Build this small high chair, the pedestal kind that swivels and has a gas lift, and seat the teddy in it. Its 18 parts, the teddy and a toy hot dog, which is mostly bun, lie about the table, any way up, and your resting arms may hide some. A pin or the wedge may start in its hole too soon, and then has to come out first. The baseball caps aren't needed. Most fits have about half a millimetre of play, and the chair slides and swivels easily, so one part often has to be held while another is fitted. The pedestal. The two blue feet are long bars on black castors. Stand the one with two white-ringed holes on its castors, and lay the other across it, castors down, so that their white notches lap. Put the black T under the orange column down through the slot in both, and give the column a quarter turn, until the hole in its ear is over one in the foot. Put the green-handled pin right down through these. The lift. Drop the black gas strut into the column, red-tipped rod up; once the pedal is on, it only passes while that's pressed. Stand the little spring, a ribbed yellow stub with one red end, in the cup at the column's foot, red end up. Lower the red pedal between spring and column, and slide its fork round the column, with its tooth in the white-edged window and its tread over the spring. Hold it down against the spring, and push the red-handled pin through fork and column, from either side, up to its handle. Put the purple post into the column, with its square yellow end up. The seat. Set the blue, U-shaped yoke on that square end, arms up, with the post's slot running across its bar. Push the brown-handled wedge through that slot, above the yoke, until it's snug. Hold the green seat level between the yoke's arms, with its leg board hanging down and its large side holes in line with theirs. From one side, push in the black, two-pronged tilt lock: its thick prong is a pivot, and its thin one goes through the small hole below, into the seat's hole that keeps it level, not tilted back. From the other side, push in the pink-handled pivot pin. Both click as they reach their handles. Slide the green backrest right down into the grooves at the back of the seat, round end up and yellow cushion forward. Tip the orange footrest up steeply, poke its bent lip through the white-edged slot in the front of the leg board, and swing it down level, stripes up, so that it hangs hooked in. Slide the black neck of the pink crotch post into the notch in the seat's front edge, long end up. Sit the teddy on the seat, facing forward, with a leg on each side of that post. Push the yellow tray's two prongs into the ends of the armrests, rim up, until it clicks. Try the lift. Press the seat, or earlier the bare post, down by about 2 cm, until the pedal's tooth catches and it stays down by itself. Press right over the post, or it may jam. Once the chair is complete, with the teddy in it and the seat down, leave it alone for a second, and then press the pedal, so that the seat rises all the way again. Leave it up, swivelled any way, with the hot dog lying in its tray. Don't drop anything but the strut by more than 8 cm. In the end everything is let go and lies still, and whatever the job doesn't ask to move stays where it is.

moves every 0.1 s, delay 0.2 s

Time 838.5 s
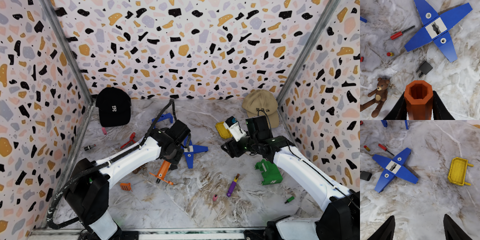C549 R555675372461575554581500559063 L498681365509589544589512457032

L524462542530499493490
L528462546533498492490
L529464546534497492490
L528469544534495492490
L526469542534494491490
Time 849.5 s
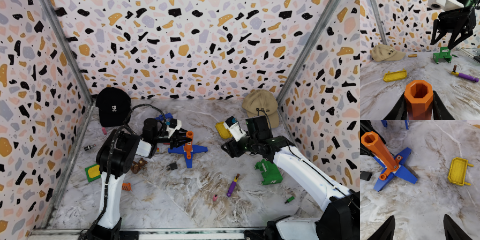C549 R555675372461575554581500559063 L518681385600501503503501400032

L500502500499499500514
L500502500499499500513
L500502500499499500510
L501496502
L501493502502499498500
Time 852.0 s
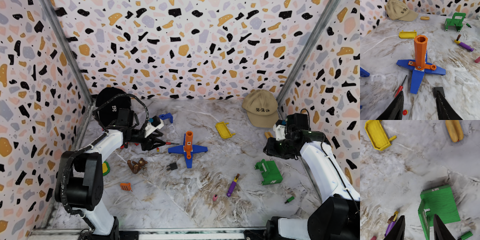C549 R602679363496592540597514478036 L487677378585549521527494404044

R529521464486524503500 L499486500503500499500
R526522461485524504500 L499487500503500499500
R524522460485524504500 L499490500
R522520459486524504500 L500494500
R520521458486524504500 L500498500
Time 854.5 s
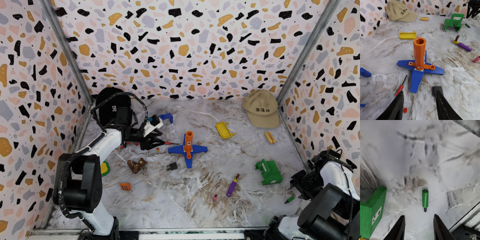C549 R626703328501600506545504411036 L486674377585549522527496404044

R497503493496501502500
R497502494
R497501496
R498501498
hold
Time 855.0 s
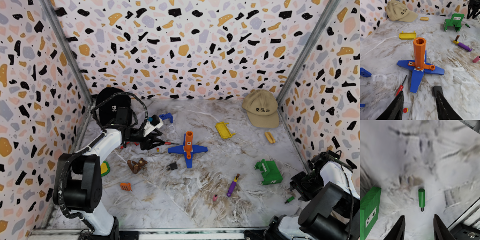C549 R626704326500600502544502410036 L486674377585549522527496404044

hold
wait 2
R500509500501498499500
R501517500
R502516502501497499500
R506515506502497498500
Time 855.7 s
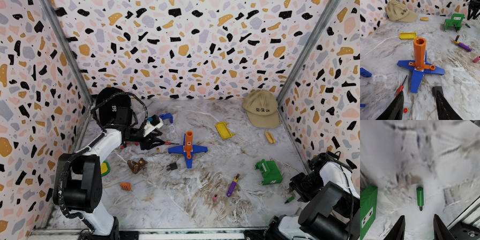C549 R624707324498600499544500410036 L486674377585549522527496404044

R508513508503497497500
R507513506503497497500
R506511506503497497500
R507507507503498497500
R507507506503498498500
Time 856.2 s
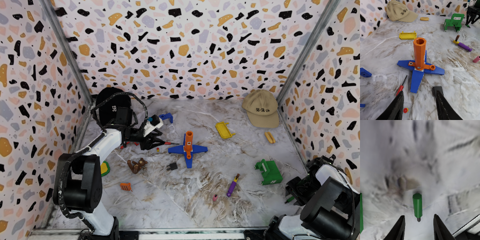C549 R624713324498600499546500411036 L486674377585549522527496404044

R506508505503498498500
R504509504502498498500
R504508504502499498500
R505505506503499498500
R505502506503499498500
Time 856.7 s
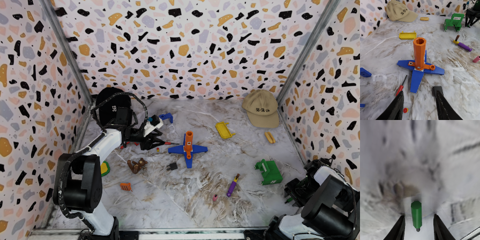C549 R624716324498600498546500411036 L486674377585549522527496404044

R505500506503499498500
R505500506503499498500
R505500506503499498500
R505500506503499498500
R505500506503499498500
R504500505
R503500504
R503500504
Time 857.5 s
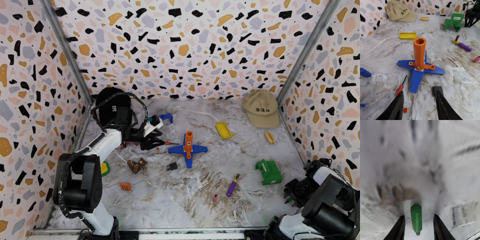C549 R624716324498600499547500411036 L486674377585549522527496404044

R503500504
R502500503
R502500503
R502500502
R502500502
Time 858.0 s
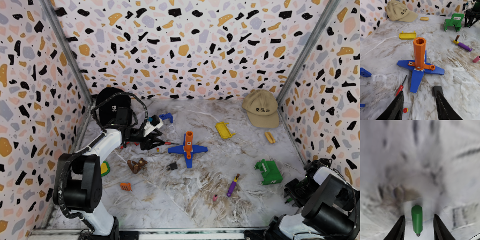C549 R624716324498600499547500412036 L486674377585549522527496404044

R502500502
R501500502
R502500502
R502500502
R501500502
R502500502
R501500502
R501500502501500499464
R501500502501500499464
R500500500499500500486
R498500499499500501490
R498500499499500501490
R498500499499500501490
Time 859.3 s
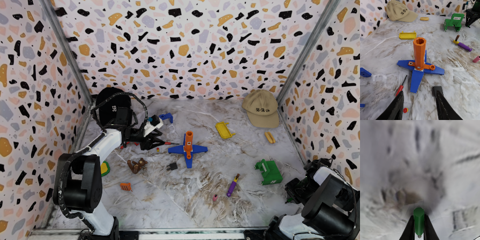C549 R625716325500600501547501412011 L486674377585549522527496404044

R498500499
R498500499
R498500498
R499500498
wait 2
R498488499
R497475499499499501490
R496457509500495500490
R496442519502492499490
R488439529503486498490
R480442530503484498490
R470450530502481499490
R467454530502480499490
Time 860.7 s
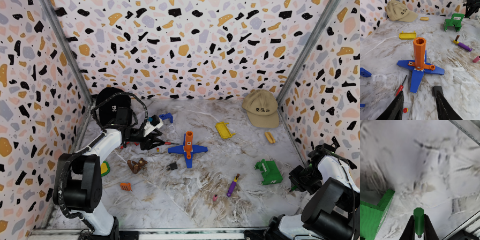C549 R625698337504600507559503419011 L486674377585549522527496404044

R466463526502482500490
R468471523501484500490
R470477518500486501490
R469480519500486501490
R467482521501486501490
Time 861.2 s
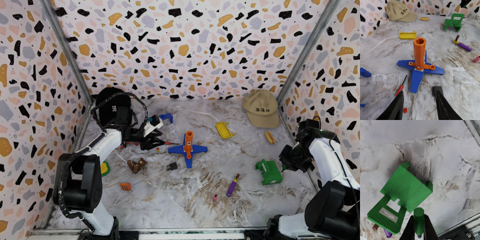C549 R613684351504599513578505438011 L486674377585549522527496404044

R466484521502486501490
R464488521501486501490
R464491521501487501490
R463494521501487501490
R463500520500488501490
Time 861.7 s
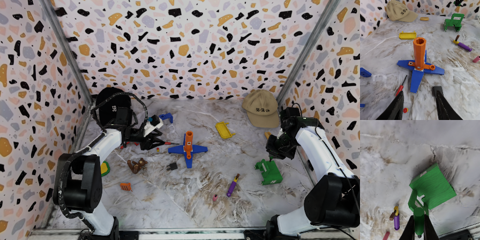C549 R597681362501599515590505458011 L486674377585549522527496404044

R464504521500488501490
R464507522501489501490
R467513521500490501490
R469517520500491501490
R472520519500492501490
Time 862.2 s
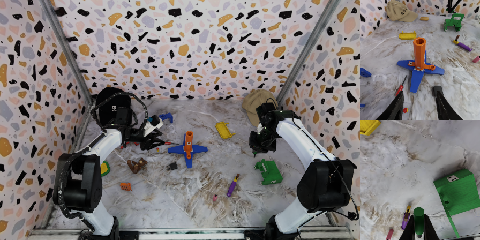C549 R583687370499599511596504473011 L486674377585549522527496404044

R476526516499494500490
R480527514499495500490
R484527511498497500490
R489522507
R493520503498499500490
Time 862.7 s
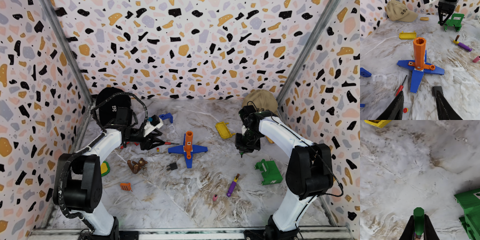C549 R575699375499600507598502481011 L486674377585549522527496404044

R495517499497499500490
R497517498497499500490
R497515496496499500490
R497512495497499500490
R497510496
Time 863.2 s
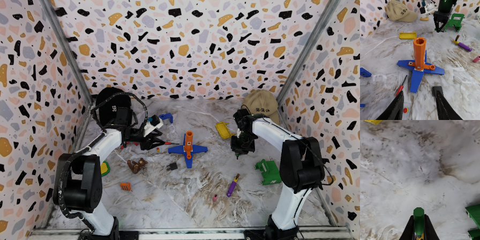C549 R574706376499600504598501481011 L486674377585549522527496404044

R497510495497499500490
R497510496497499500490
R497510496496499500490
R497507495
R497503495
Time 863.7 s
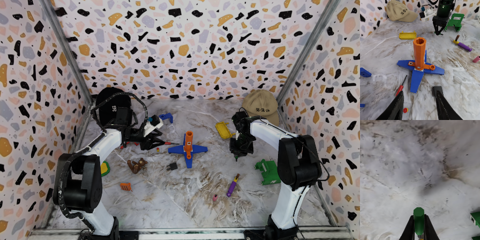C549 R574710375500600502598501482011 L486674377585549522527496404044

R497501496
R498500495
R498500495
R498500495
R498500496
R499500496
R500500496
R501500496
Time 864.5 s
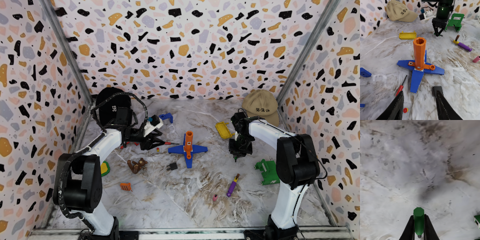C549 R573711375499600501598501482011 L486674377585549522527496404044

R501500497
R501500498
hold
hold
hold
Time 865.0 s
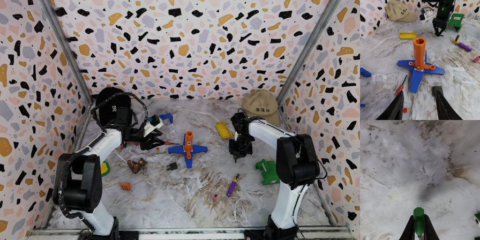C549 R573711374499600500598501482011 L486674377585549522527496404044

hold
R500505500
R500509500
R500511501
R499509504
R498508507
R498509507
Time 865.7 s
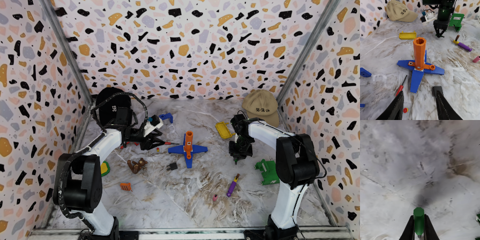C549 R574713373500600498598500482011 L486674377585549522527496404044

R498510506502499501490
R498510505
R498507506
R498504506
R499502506
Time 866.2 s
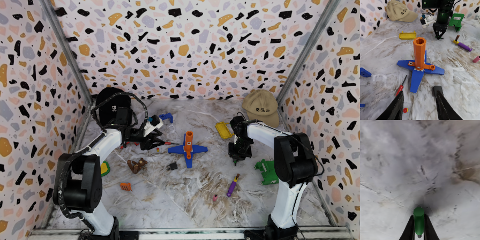C549 R573716373499600497598500482011 L486674377585549522527496404044

R499502505
R499502505
R499501505
R499501504
R499501503
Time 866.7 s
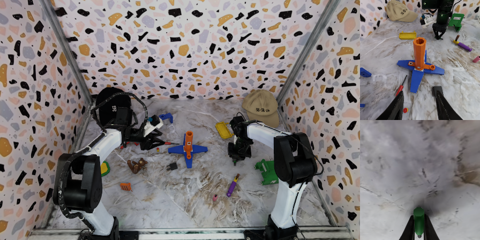C549 R573716374499600499598501483011 L486674377585549522527496404044

R499501503
R499501503
R499501503
R500501502
hold
R500500501500500500514
R500500501500500500514
R500501501500500500511
R503501501
R502501500
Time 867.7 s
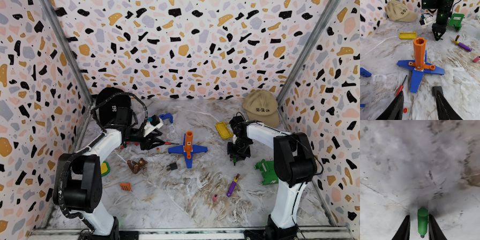C549 R572716374497600499599503484023 L486674377585549522527496404044

R502501500
R503489498498500499500
R504477497496500499500
R504465505490500500500
R503454511484500502500
R505464507483500502500
R507478492482501502500
R506488479481501502500
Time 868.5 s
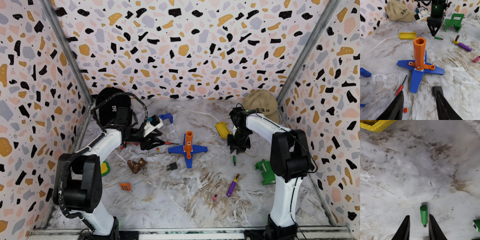C549 R572707384497600495599502484023 L486674377585549522527496404044

R503489483483501502500
R502488489487501502500
R501487489490501502500
R501487487493501502500
R500487487494501502500
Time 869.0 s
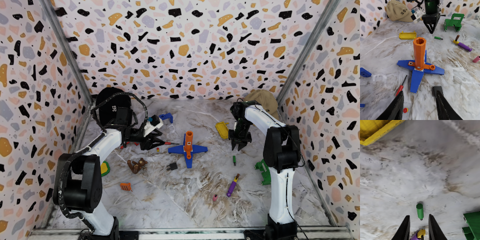C549 R574707383497598480599500484023 L486674377585549522527496404044

R500487489496501502500
R500488491496502502500
R500488492497502502500
R500489493498501502500
R500492495
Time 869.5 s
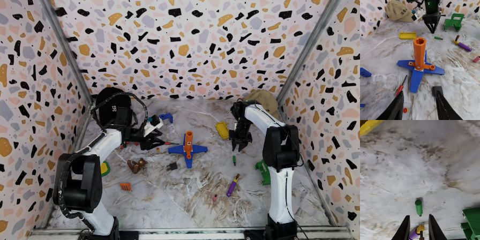C549 R574706381496597477599500483023 L486674377585549522527496404044

R499493497
R499494499
R499494501
R500494502
R500495502
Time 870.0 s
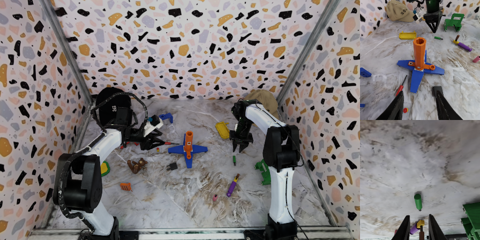C549 R574706379495596474598500483023 L486674377585549522527496404044

R500495502
R500497502
hold
hold
hold
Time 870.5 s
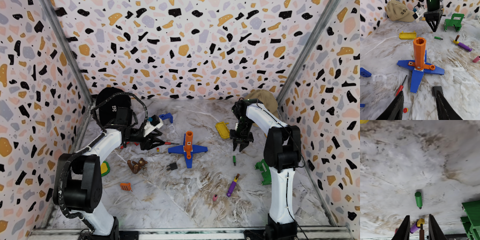C549 R574704380495597476598501483023 L486674377585549522527496404044

hold
R498510498500497500500
R496518496500495500500
R496519495500495500500
R497521494500495500500
R497519496501496500500
R497518496501496499500
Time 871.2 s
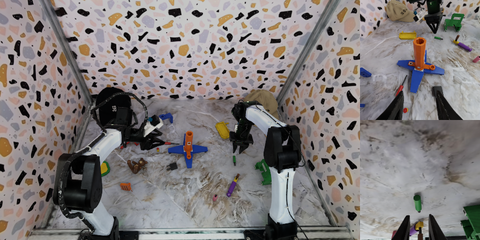C549 R574708378495596474599501486023 L486674377585549522527496404044

R497516497502496499500
R497513498502497499500
R498512498
R498512497
R499513496
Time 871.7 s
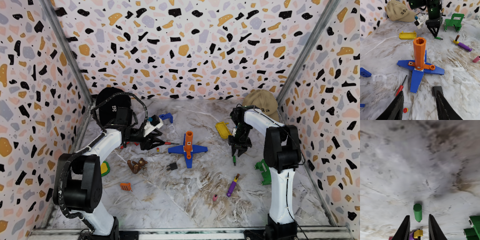C549 R574712377495597475599502488023 L486674377585549522527496404044

R498513495500499499500
R498510497
R498507498
R499506497
R499506497
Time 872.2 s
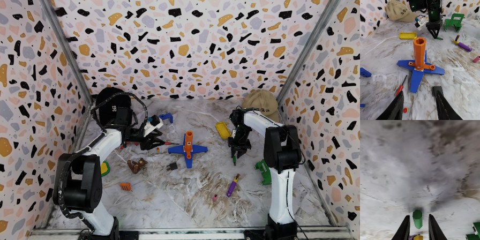C549 R574714376495597475599502488023 L486674377585549522527496404044

R499506496
R499506496
R499505497
R500503499
hold
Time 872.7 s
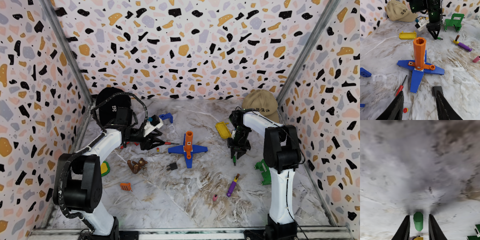C549 R573716375495597475599502489023 L486674377585549522527496404044

hold
hold
hold
R501500500500500500476
R501500500499500500476
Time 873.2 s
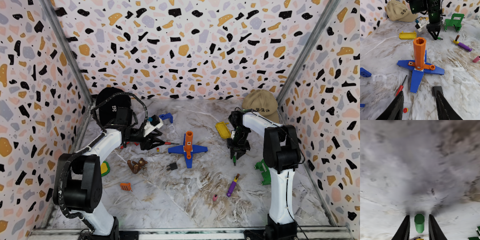C549 R573716376496597475599502489023 L486674377585549522527496404044

R500500500499500500490
R500500500499500500490
R500500500499500500490
hold
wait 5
R500502498
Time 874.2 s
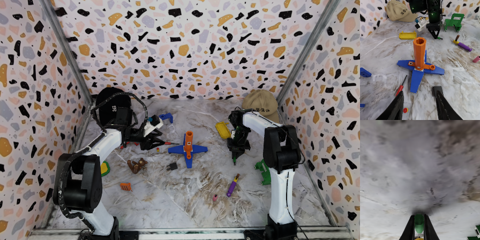C549 R573715376496597475599502489011 L486674377585549522527496404044

R500502499
R500502499
R500502499
R499489499
R498476499500499501490
R490461507506497507490
R483451514511494512490
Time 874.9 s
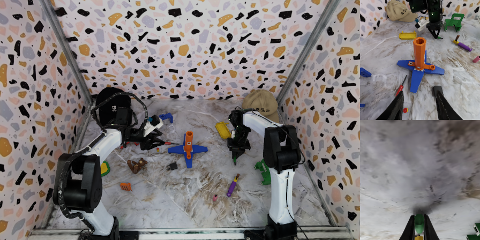C549 R573713376496597475599501489011 L486674377585549522527496404044

R475453518516491517490
R468456522518489520490
R464468522518487522490
R461476526519485522490
R460481527520484523490
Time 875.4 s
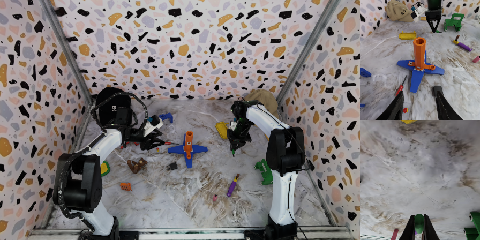C549 R567701382484598486599517499011 L486674377585549522527496404044

R459480529522484523490
R459479529523483523490
R459479527523483523490
R459479524523482522490
R460480522523482522490
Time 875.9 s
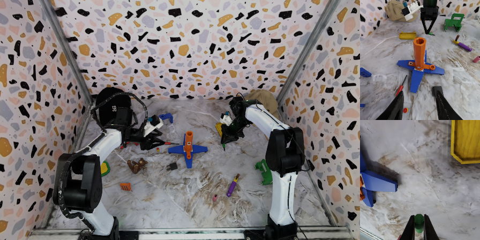C549 R555699390463593499591536520011 L486674377585549522527496404044

R460479521523482522490
R461478520524481522490
R461477519524481522490
R462477518525481521490
R463478515525481521490
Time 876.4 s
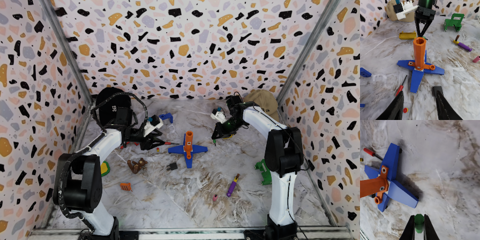C549 R543697396445583507576547544011 L486674377585549522527496404044

R464479513524481521490
R465479511524481521490
R465478510525480521490
R466481507525480520490
R468483505525480520490
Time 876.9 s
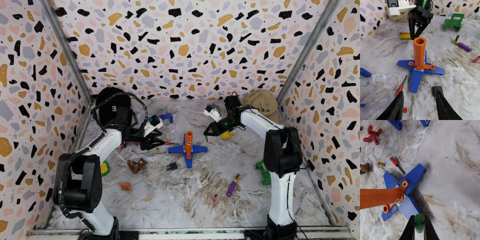C549 R533694400429569511556547568011 L486674377585549522527496404044

R469486503524480520490
R471487501524480520490
R472490499524481519490
R474491496524481519490
R475492494524480519490
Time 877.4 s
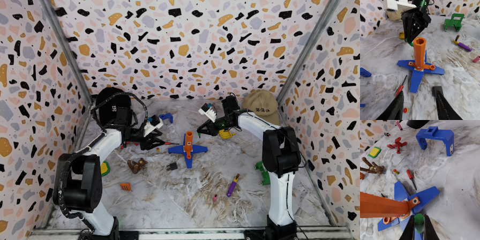C549 R524690401416553511533536587011 L486674377585549522527496404044

R477491493524480519490
R479492490525480519490
R481494488523481518490
R485494489519485515490
R488496491515488512490
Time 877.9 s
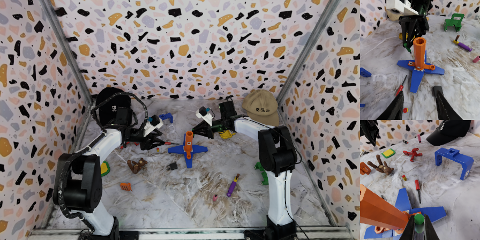C549 R518690399407536504511518598011 L486674377585549522527496404044

R491498491512490510490
R492501492511491509490
R492505491509492509490
R493506490509492508490
R493504491508493507490
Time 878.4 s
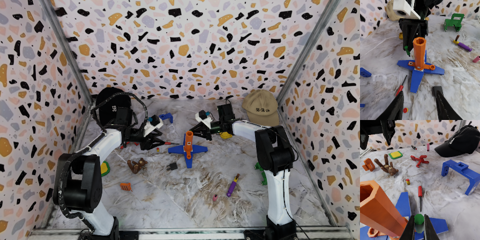C549 R515690397404529500502506600011 L486674377585549522527496404044

R494500493507494506490
R495498494505495506490
R496498493504496505490
R497499493503496505490
R497499493502496504490
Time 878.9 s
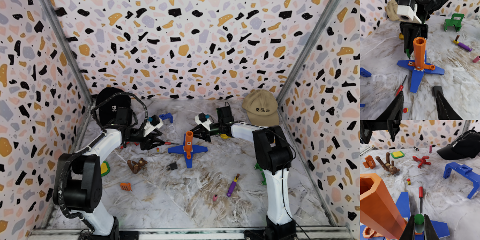C549 R515691397404526499499502600011 L486674377585549522527496404044

R497498494502496504490
R497498495502497504490
R498500496502498503490
R499500498
hold
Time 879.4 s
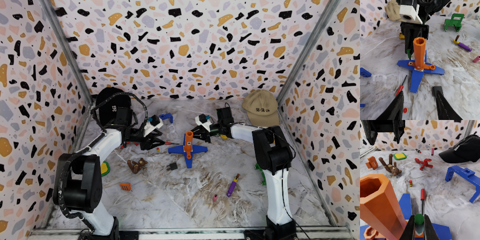C549 R514691395403523496496499600011 L486674377585549522527496404044

hold
hold
hold
hold
R499503501499500498490
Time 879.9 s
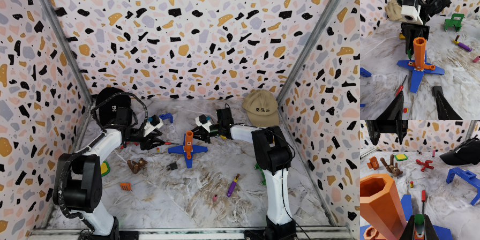C549 R514691395403522496495498600011 L486674377585549522527496404044

R497506501
R497505501
R497506502
R498505504
R499504504
